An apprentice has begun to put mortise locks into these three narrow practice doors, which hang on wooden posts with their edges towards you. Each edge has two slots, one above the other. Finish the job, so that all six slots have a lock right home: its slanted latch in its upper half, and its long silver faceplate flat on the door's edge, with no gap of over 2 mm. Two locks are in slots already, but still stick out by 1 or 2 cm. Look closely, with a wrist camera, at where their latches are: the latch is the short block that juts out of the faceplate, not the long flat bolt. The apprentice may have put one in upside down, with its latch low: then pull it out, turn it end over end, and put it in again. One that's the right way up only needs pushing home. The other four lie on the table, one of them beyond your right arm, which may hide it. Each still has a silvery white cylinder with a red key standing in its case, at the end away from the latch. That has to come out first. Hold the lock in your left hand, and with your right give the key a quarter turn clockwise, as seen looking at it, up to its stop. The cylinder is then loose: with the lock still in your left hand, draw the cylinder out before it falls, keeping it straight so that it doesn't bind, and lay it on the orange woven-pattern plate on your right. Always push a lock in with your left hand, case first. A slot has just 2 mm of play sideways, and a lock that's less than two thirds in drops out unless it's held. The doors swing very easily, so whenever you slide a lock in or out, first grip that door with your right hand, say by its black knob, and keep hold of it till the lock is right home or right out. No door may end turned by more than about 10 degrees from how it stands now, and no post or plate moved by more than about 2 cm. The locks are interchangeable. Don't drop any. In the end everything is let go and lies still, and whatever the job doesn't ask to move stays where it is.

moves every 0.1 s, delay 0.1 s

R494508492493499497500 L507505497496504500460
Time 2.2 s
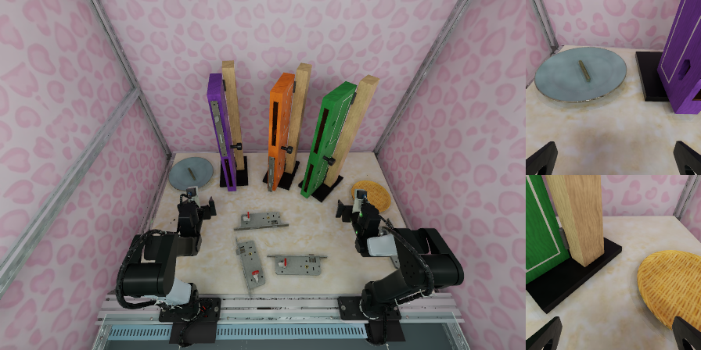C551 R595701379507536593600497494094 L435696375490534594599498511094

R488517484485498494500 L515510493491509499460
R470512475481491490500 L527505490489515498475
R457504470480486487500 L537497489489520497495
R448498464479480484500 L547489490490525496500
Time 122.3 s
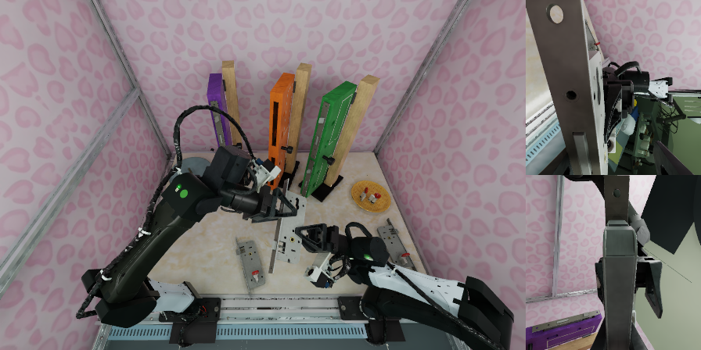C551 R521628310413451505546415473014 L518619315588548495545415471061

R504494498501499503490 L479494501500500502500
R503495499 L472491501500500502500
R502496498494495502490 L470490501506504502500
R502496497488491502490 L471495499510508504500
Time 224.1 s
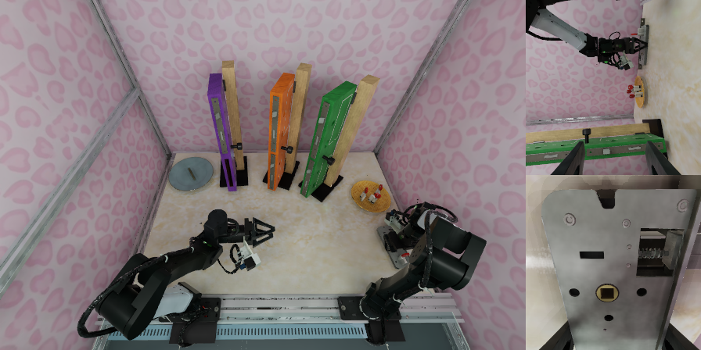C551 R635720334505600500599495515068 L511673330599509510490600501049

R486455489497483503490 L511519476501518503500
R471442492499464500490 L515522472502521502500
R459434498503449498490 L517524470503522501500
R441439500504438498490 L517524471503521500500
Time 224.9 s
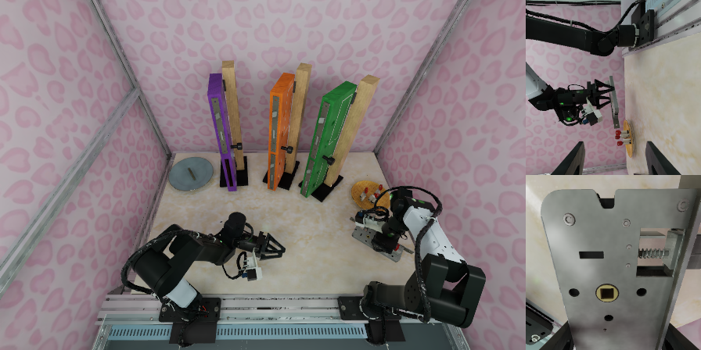C551 R607699331502600500551498586068 L520688317596514476487599505049

R429473488503438498490 L506511485505510497500
R430476489506437498490 L505506490505507498500
R430477491509437498490 L506502495505504498500
R429478490511436499490 L507501495503502498500
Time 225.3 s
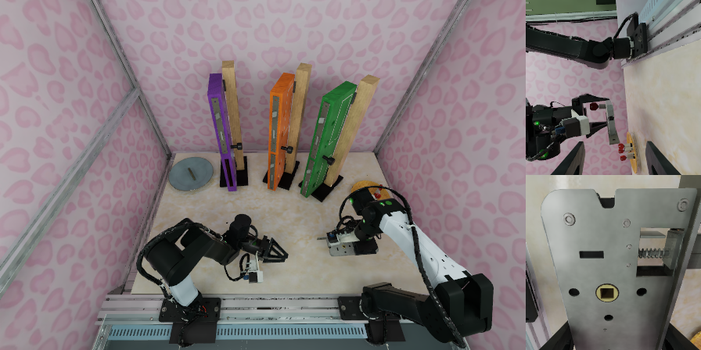C551 R581694326501600502482499598068 L523691315594514470489599510049

R428478489513436499490 L508503493
R431480487513441501490 L507505492499502501500
R434482487513445502490 L507504494
R450484491511460502490 L505504496
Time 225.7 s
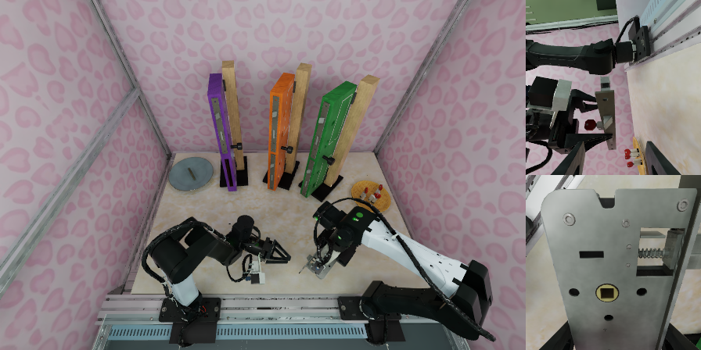C551 R558692317497600506423494563068 L525690313594512467492599513049

R463484495509472503490 L504505496498500502500
R479484502508485503490 L502506497498500502500
R488485507507493503490 L502505498498499502500
R492485509507497503490 L501504499498499502500
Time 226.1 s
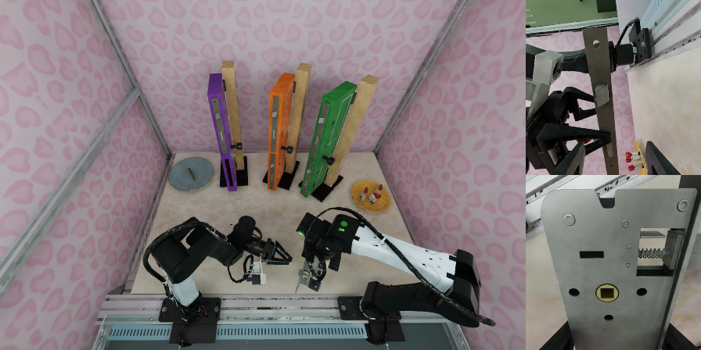C551 R549692312494600507408492537068 L526691312593512466492599514049

R493485509507498503490 L501504499498499502500
R493485509507499503490 L501504499498499502500
R493485509507499504490 L501504499498499502500
R494487508506500503490 L501504499498499502500
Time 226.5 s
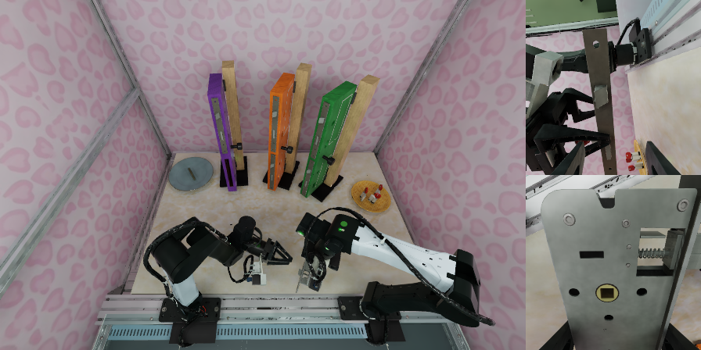C551 R548691313494599509407491536068 L526691312593512466492599514049

R497492505504500502490 L500504499
R499495502 L500503500
R500497501 L499503499
R500497500 L499502499
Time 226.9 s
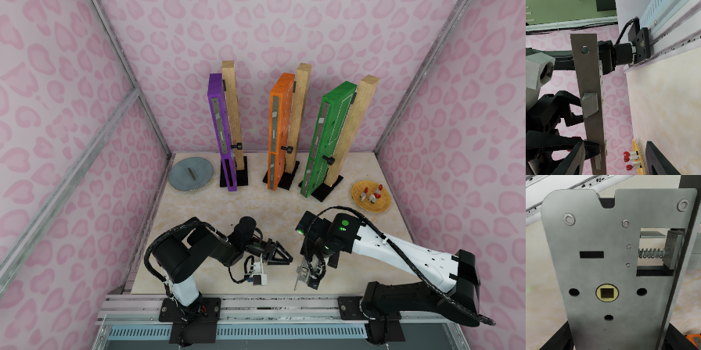C551 R547689315493599512407489535068 L527691312593513467491599513049

R500498500 L499502499
L499502499
L499502499
L499502499
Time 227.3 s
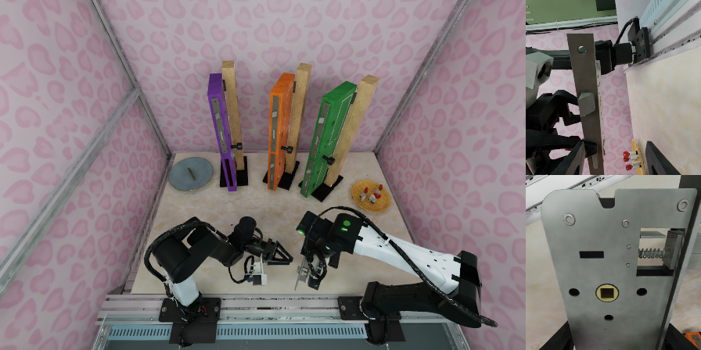C551 R547688314492599512407488535068 L527691312593513467491599513049

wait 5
L504497499499499501500
L509493498499497501500
L516486495500498500500
L520478493502499497500
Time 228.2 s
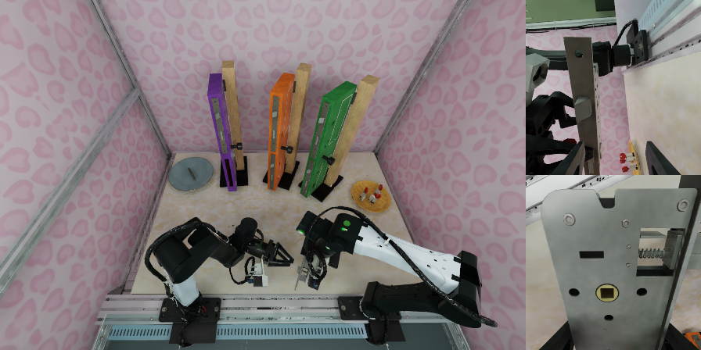C551 R547688314492599512407488535068 L528692310593514466488599510049

L521478496503499496500
L521480500503498496500
L519482501504498496500
R496499503 L519483500504499495500
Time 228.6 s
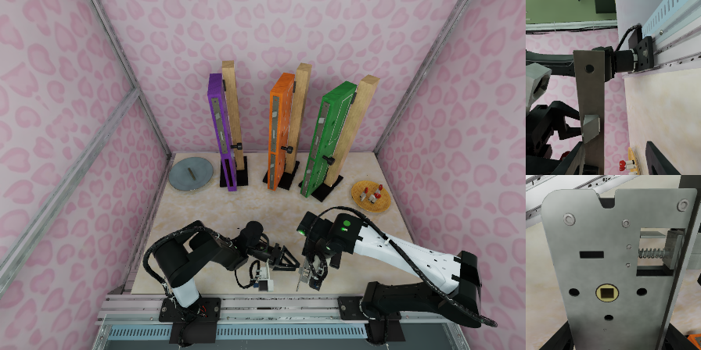C551 R548688314494599512407490534068 L532691307593515465487599509049

R497499502 L516485501504499495500
R497500501 L513486502503500495500
R495499503 L511486503504500495500
R494499503501500503490 L510485504504500495500
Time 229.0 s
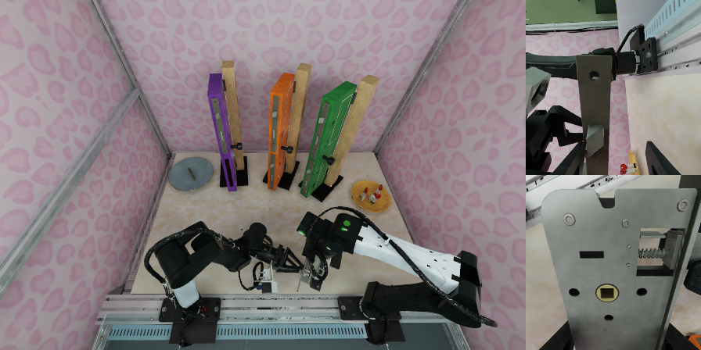C551 R549688314495599512406492534068 L535690306592515465487599509049

R493499503501500504490 L509485503504500495500
R493499503501500504490 L509485503504500495500
R493499503501500503490 L509485503504500495500
R493499503501500503490 L509486503504500495500
R493500503501501503490 L508487504504500495500
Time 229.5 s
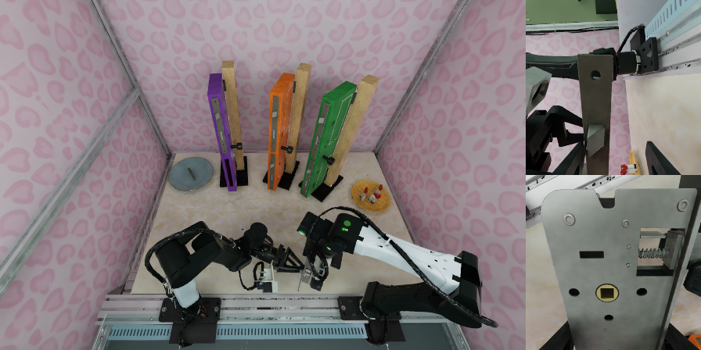C551 R550688314496599512406492534068 L535690306592515465487599509049

R492500503501501504490 L508487504504499495500
R492500503501501504490 L507486504504499495500
R492500503501501504490 L507486503504499495500
R492500503501501504490 L500491502502501497500
R492500503501501504490 L493496500501503499500
R492500503501501504490 L491492505502501497500
R492500503501501504490 L489489510504499496500
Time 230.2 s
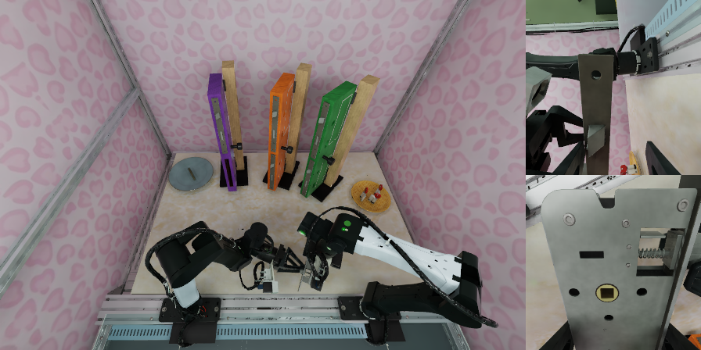C551 R549688314495599512406491534068 L535690306592515464487599509049

R494500502 L494487509505498495500
R497501500 L500486507506497495500
R499501498 L503487503505498495500
R508503495497499496490 L503490500504500496500
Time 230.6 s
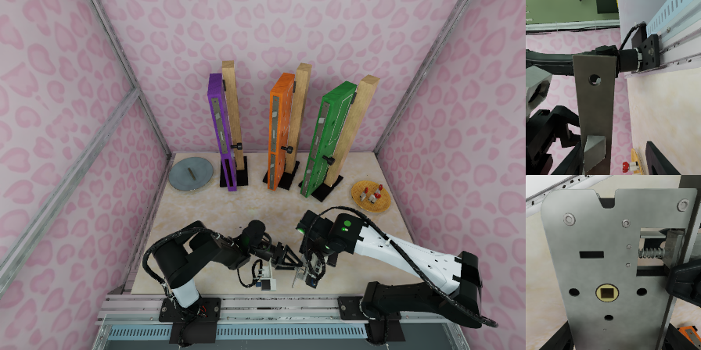C551 R545687316488598516408483535068 L534689307593514465488599510049

R515504491496499493490 L502491500503500497500
R516504491496499492490 L501492502503500497500
R514504492496499493490 L500493503502499497500
R511503494497499494490 L499493502502499497500
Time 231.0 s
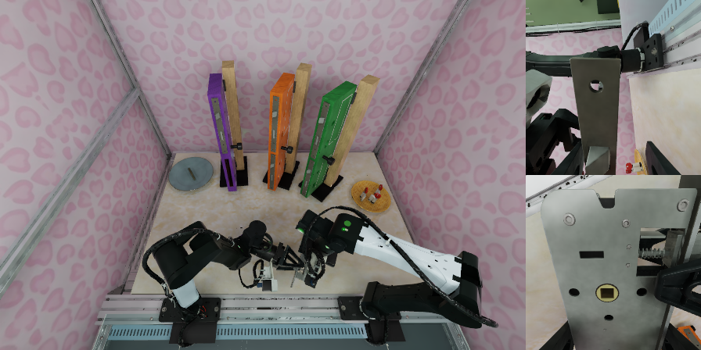C551 R545687316488598515408484535068 L535688307593514465490599511049

R508502496498499496490 L499494502502499498500
R504501498 L499495502
R502501500 L499496502
L499496501
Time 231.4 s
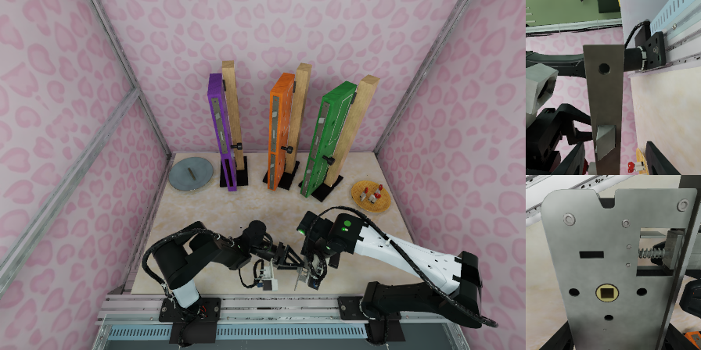C551 R547688314492599512407488535068 L535687307593513465491599512049

L499497501
L499499501
hold
L499502501
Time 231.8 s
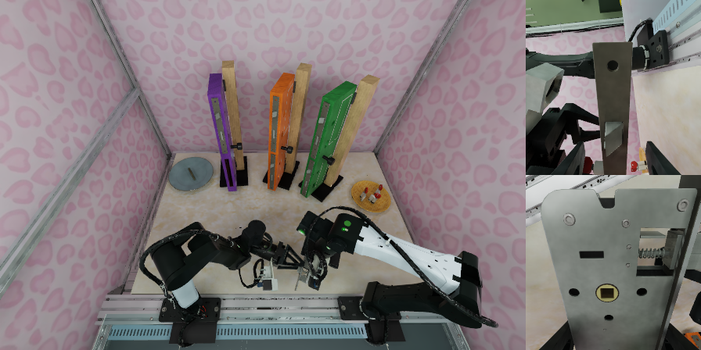C551 R547688314492599512407488534068 L535686307593512466492599513049

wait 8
L502501500
L504501501499499500500
L506502500
L507502499499500500500
L507502497
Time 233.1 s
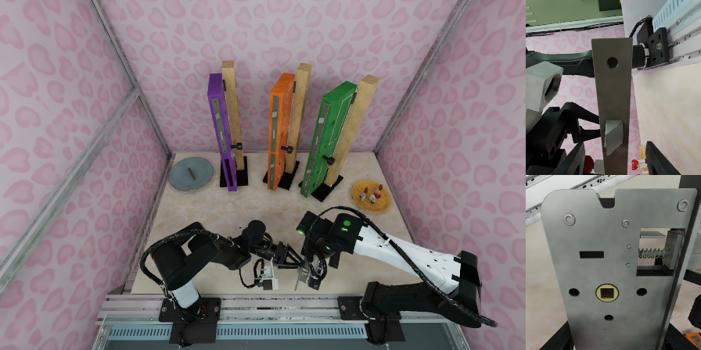C551 R547688314492599512407488534068 L535686307593512467492599514049

L507500497
L506498499
L505498500
L505498500
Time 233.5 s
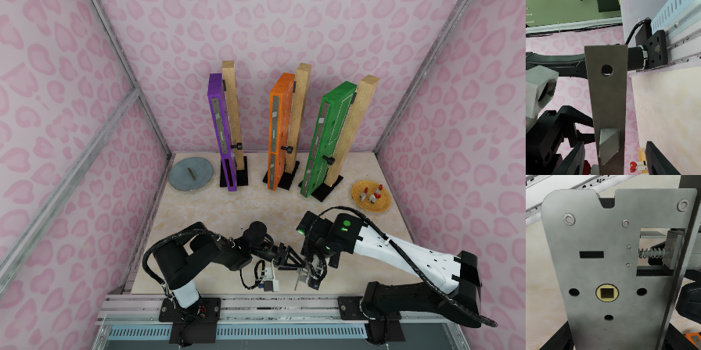C551 R547688314492599512407488534068 L536687306593513466491599513049

L505498500
L505498500
L504498500
L502498501
hold
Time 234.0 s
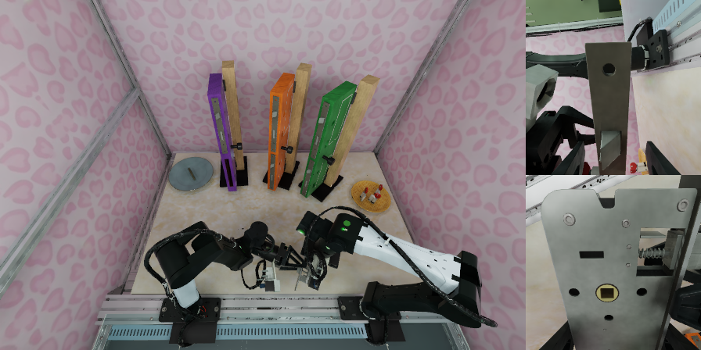C551 R547688314492599512407488534068 L537687306593512466492599513049

hold
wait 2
L500500499
hold
L500500499500501500460
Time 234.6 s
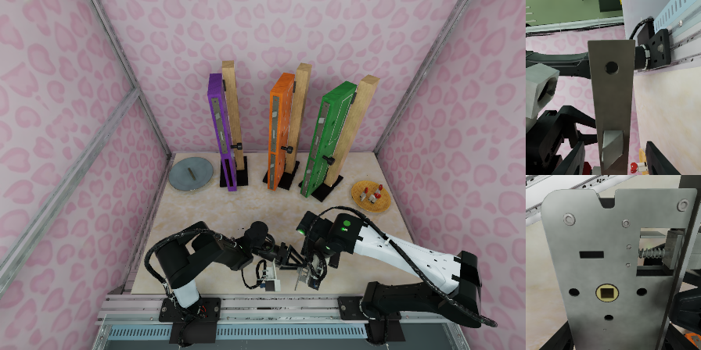C551 R547688314492599512407488534068 L537686307593512466492599512049

L500500499500501500460
L500500499500501500469
L500501498499501501481
L500501499499500501481
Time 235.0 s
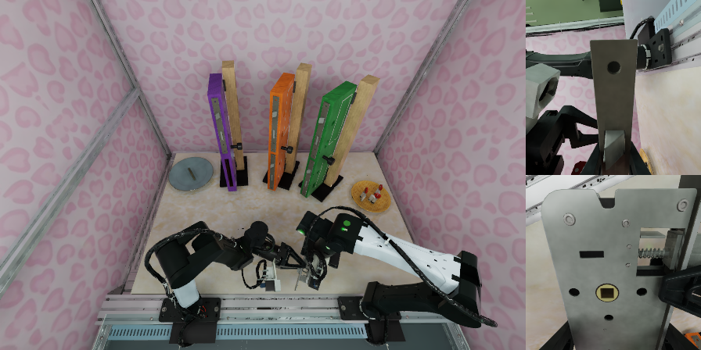C551 R547688314492599512407489534068 L537686307593512466492599513020

L500500499499500501481
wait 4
R500500500500500500526
R500500500500500500526
R500500500500500500523
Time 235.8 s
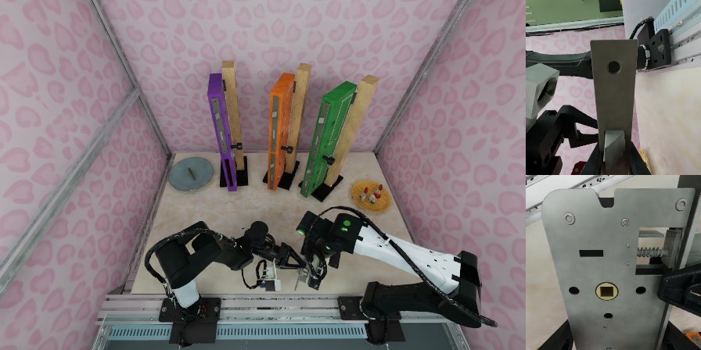C551 R547687315491599513407487534081 L537688306593514466488599509020

R505505496 L501488501506501493490
R508507495498500496500 L502479502510502488490
R508507495498500496500 L502477502511502487490
R508507495498500497500 L502478502511502487490
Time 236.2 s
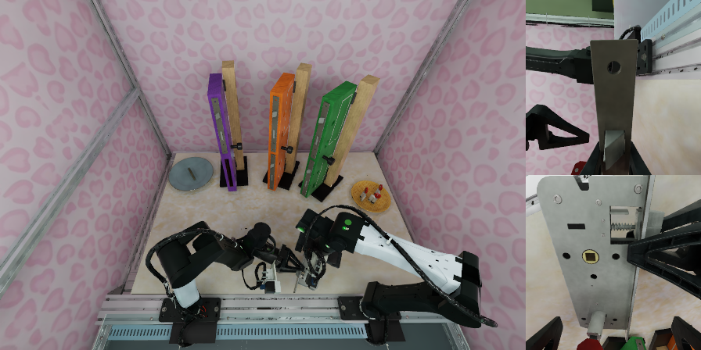C551 R545686316489598515407484534093 L536692306592519465480598502020

R514499490496500494500 L502479502511502488490
R518490486495500492500 L502481501509502489490
R516471487495499494500 L501484500507502491490
R511455492497499497500 L501486499505502493490
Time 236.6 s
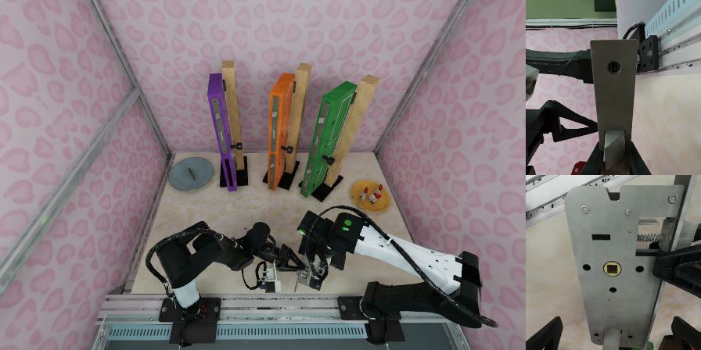C551 R549686314495599511407491534093 L537690306592516466486599507020

R509449503500498501463 L501490500504501495490
R512453511500498501463 L501494500502500497490
R514470519501500501480 L500496501
R512483525501502502500 L500498501
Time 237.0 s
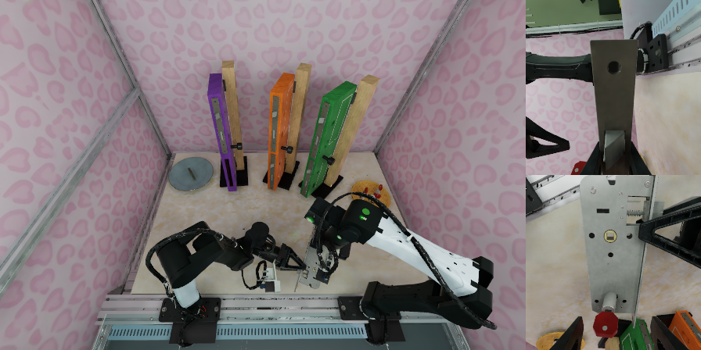C551 R551670316491599514407487535057 L537687306593512464491599511020

R507499515499501500500
R503505506497499499500
R497504500498497499500
R497504499498498500500
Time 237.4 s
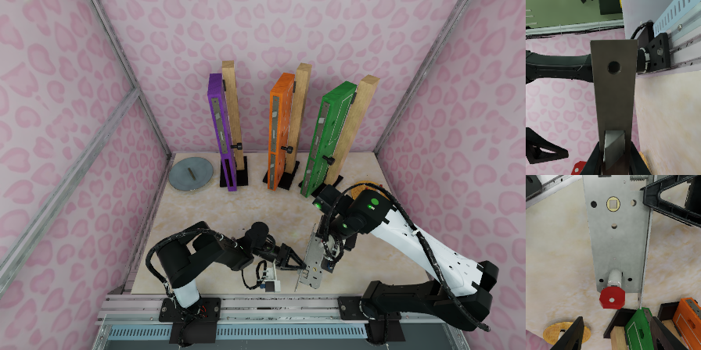C551 R555668321492598516408487538056 L537687306593512464492599512020

R497504499498498500500
R497503500
R496503500
R496503499 L501501501
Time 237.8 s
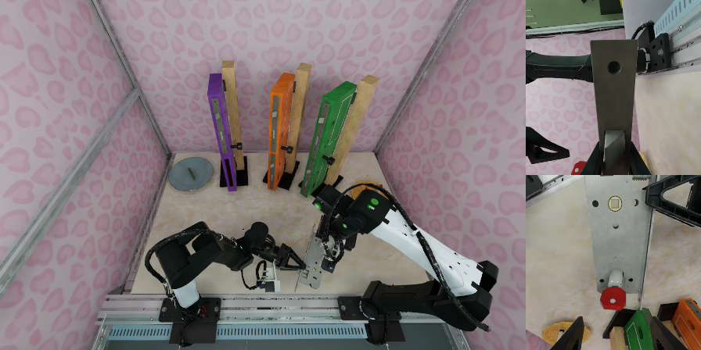C551 R555668321493599515408487537056 L537686306593512464492599512020

R497503499 L501501501
R497502500 L501501502
R498501500 L500501502
L500501502
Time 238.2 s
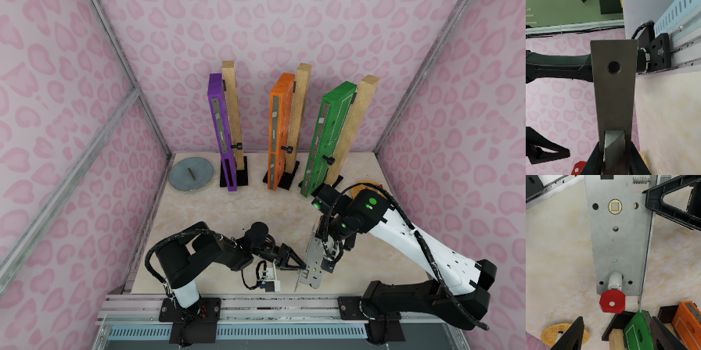C551 R554669321493599514408488536056 L537686306593512465492599511020

hold
hold
hold
R496506505500498502500
R492513510500496504500
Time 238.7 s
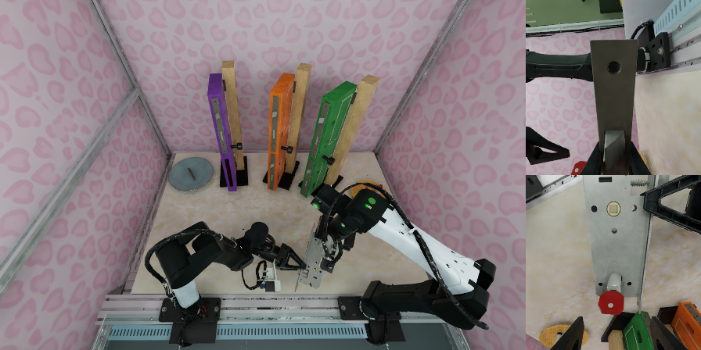C551 R554669321492599514407488536056 L537687306593512465491599511020

R494519510499497503500
R497521509499499501500
R499516504499500500500
R501511501
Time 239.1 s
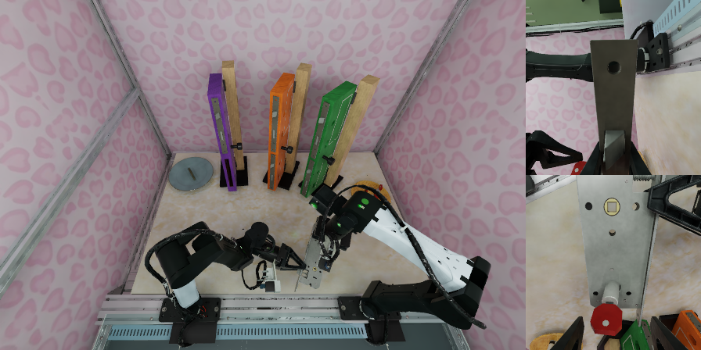C551 R553675323491599511407488534056 L537687306593512465491599511020

R501505501
R501501501
R501499501500501501460
R501498501500501501460
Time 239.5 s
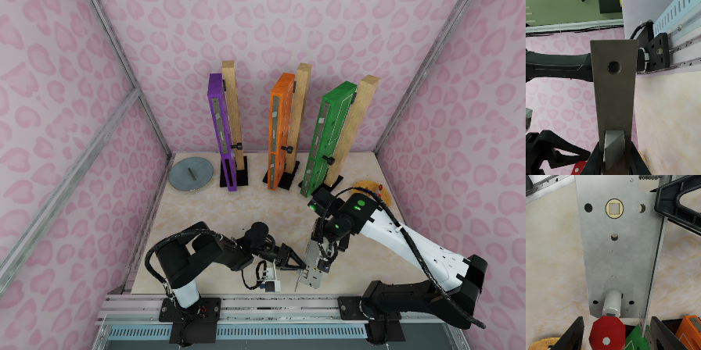C551 R553678323491599510407488534047 L537687306593512465491599511020

R502498501500501500462
R501498501500501500475
R501498501501501500475
R501498501501501500475
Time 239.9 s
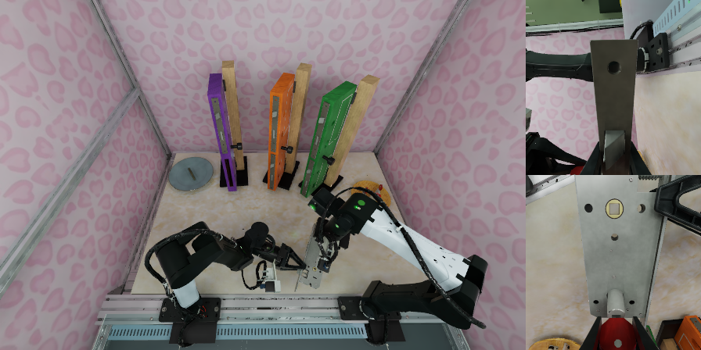C551 R553678323491599510407488534026 L537687306593513465491599511020

R501498501499514502490
R501498501498528503490
R500498500496548505490
R501498499495562506490
R501498499494572507490
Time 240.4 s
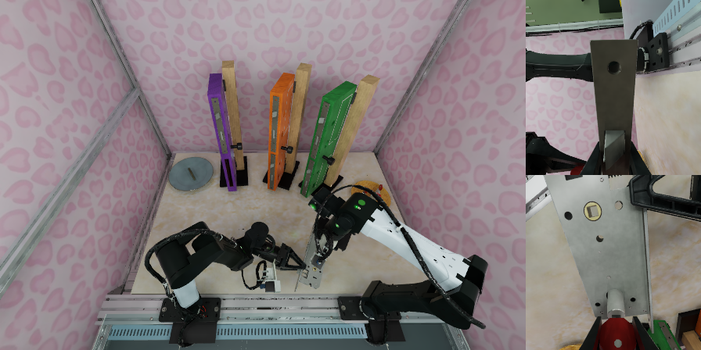C551 R553678323491599510419487558026 L537687306593513465491599511020

R500498499494576508490
R500498498494577508490
R500498498494576508490
R500498499494566507490
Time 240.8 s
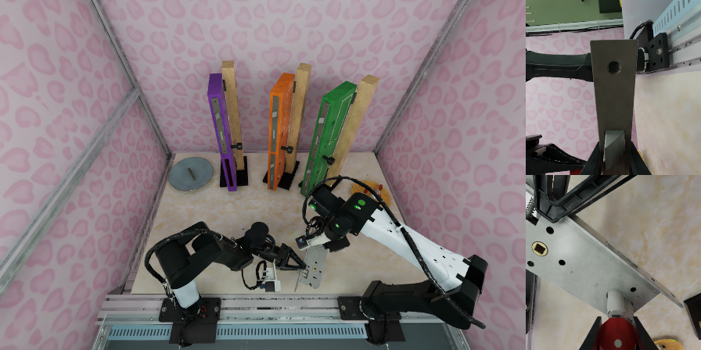C551 R553678323492599510476488596026 L537687306593513465491599511020

R501498499495556506490
R500498499497543504490
R499498498498533504490
R499498499499521502490
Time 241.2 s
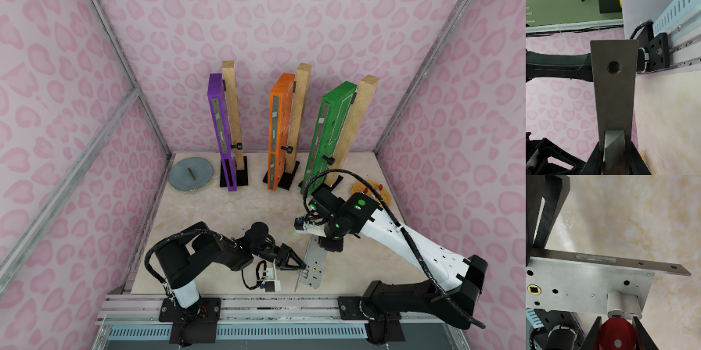C551 R553678323493599510528493596026 L537687306593512465491599511020

R500498499499513501490
R500498499500507501490
R500498499500504501490
R500497499501500500490
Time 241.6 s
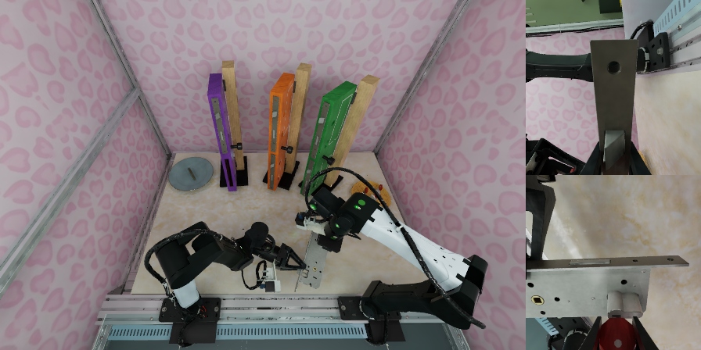C551 R553678323493599510540494592026 L537687306593512465491599511020

R499496498501497500490
R500493498501497500490
R501489499
R501485498
R502483498
R501482498 L500503500
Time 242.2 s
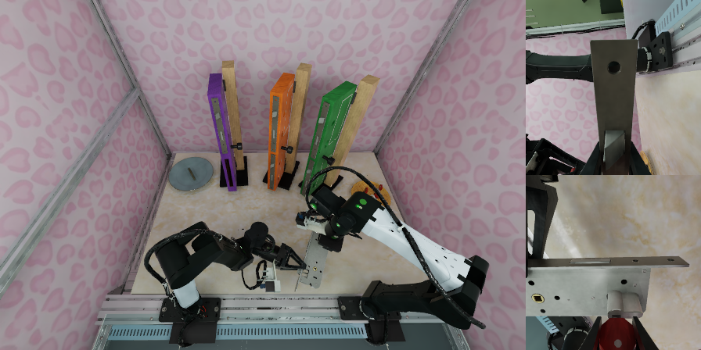C551 R553676322493599510539494592026 L537686306593511465493599513020

R501481498 L500506500498500503490
R501484498 L500508500498499503490
R500488498 L499510500497499504490
R499490498 L499512500497499505490
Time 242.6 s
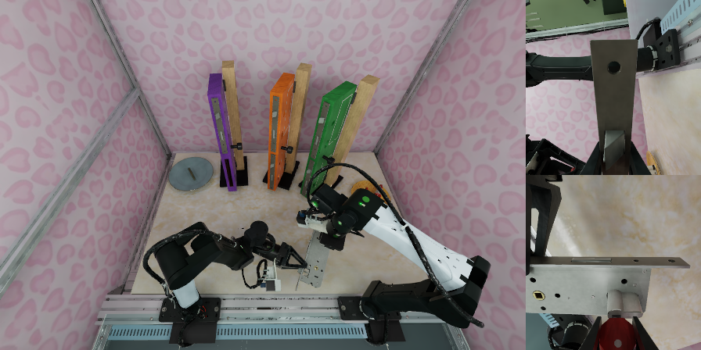C551 R553673322494599510538493592026 L538683306593509464496599514020

R499491498 L498512501497499505490
R499491498 L499512500497499505490
R499491498 L499511500497499505490
R499491499 L499511500496499505490
R499493500 L499511501496498505490
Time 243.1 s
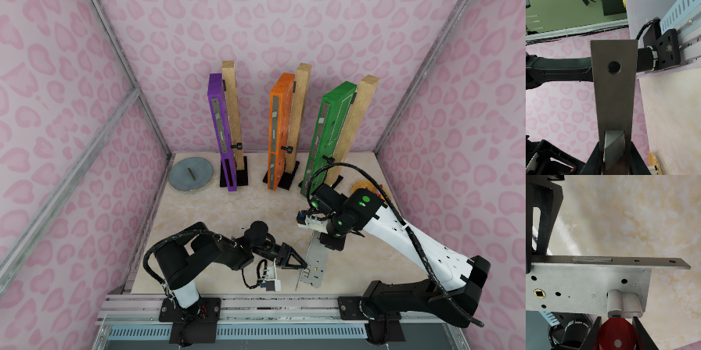C551 R553673322495599509537493593026 L538683306593509464496599516020

R498494501 L498512501495498505490
R498496501 L498512500495498506490
R498497501 L498512500494499506490
R498497501 L498513499494499506490
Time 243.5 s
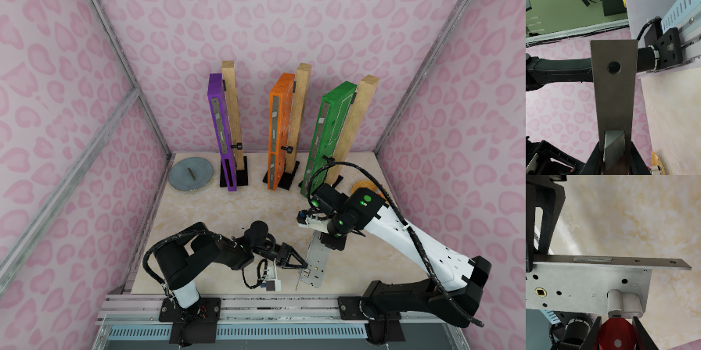C551 R554672322495599509537493593026 L538683305593509463497598517020

R498497501 L498513500494499506490
R498498501 L498512500495499506490
R498500500502500500490 L500503499498500501490
R499502500502499498490 L502495498501502498490
R499505500503499496490 L505481497506504491490
R501510499504498493490 L508465497513506484490
R503518499503497490490 L511441497522509473490
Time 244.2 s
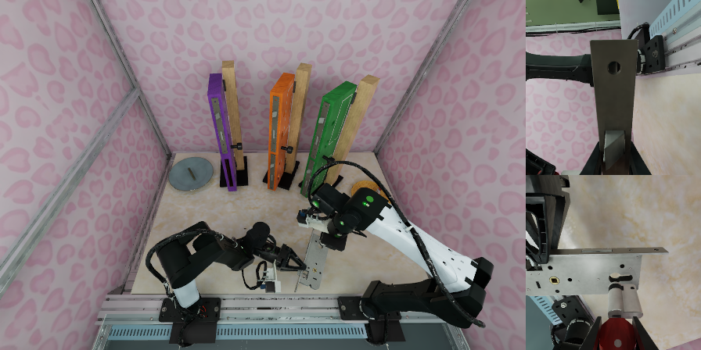C551 R553670321493599511538492592026 L537689305592515464487599509020

R506522501503497488490 L513426497527510466490
R507522502502498489490 L512427497526510466490
R507522503501498490490 L509432495525510468490
R506518504501498491490 L505440492523510472490
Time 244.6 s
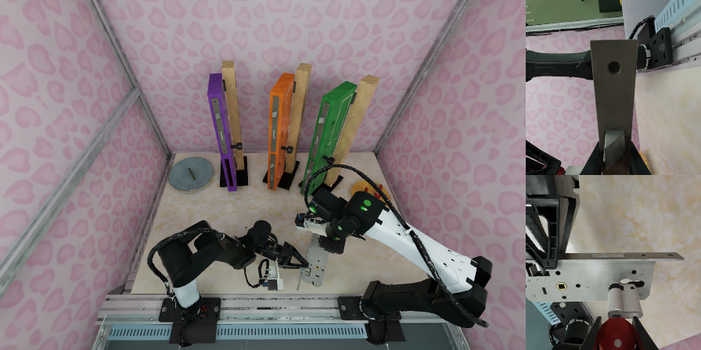C551 R552670320496599513536489593026 L539686307593512465492599513020

R506517503500498492490 L504445491521510475490
R506513503500499493490 L504446492520510475490
R505510502501499494490 L504447492520509475490
R505505502501499494490 L503450493519508476490
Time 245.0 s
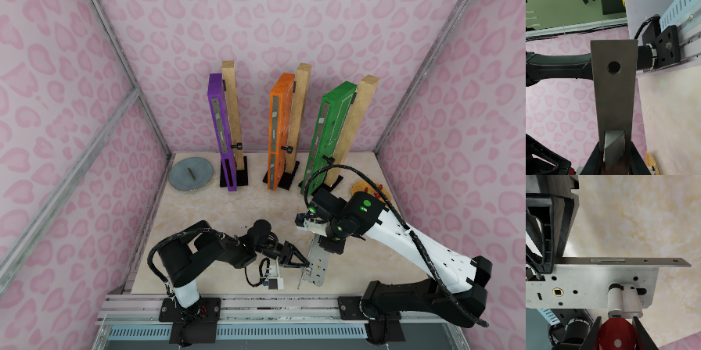C551 R552670320497599514537488592026 L540684307593510463495599514020

R504503502501500495490 L502453493519507477490
R503501502501500496490 L500461494517505480490
R501502502501500496490 L498469494514503483490
R500504503501499496490 L496479496511501488490
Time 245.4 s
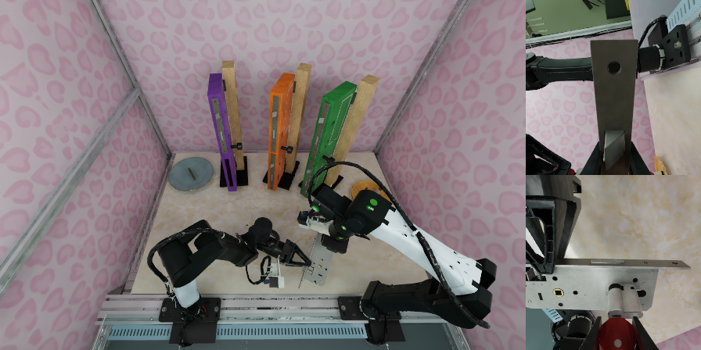C551 R553666319496599515539487591026 L541681307591508460499599517020

R501506503500499495490 L495488497507499492490
R501509503500498495490 L494496499503497496490
R501511503500498494490 L493504500500495500490
R502512503499498494490 L492509501498494503490
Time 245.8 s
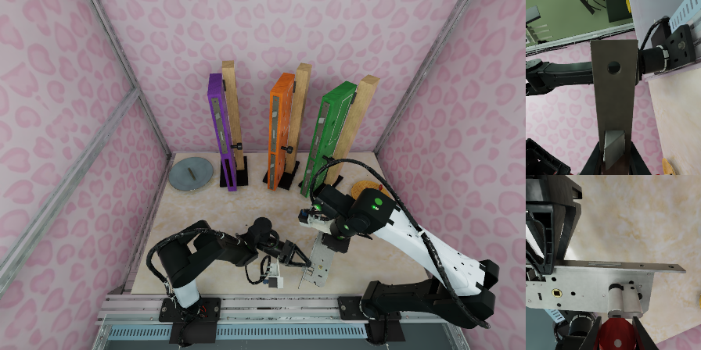C551 R553664319494598516540487591026 L540680306591506459502598520020

R501512503500498494490 L491514502496493505490
R501512504500498494490 L492516503495493506490
R501513504500498494490 L492517504495492506490
R501513504500497494490 L494514505496492505490
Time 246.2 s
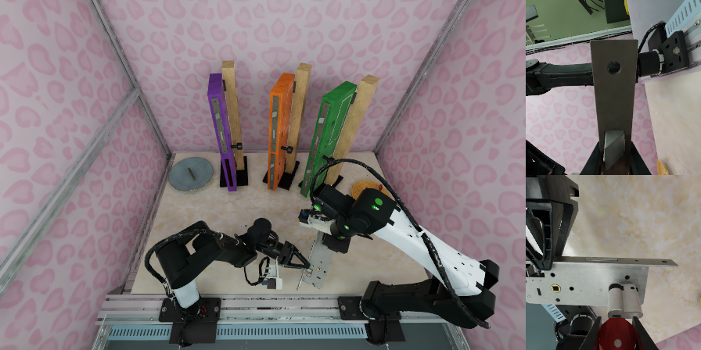C551 R553664319495599516540487591026 L539681305591508459499598517020

R501513504500497494490 L494511505497492503490
R501512504500498495490 L495508506498493502490
R501509503500498496490 L495507505499493501490
R501504502 L495507505499493501490
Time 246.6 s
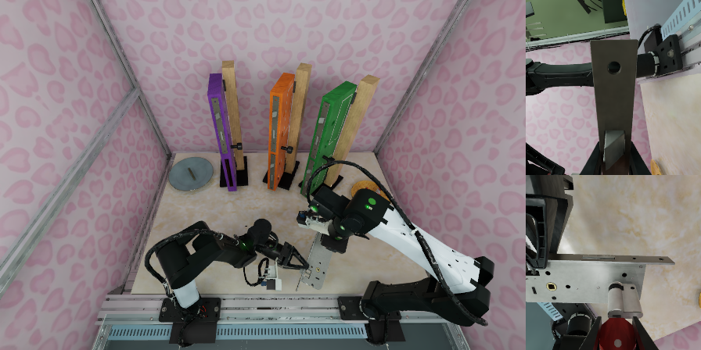C551 R553666320499599516539486591026 L539683305591510459497599516020

L495507506499493501490
L497504505499494501490
L499498505500496499490
L501496504501497498490
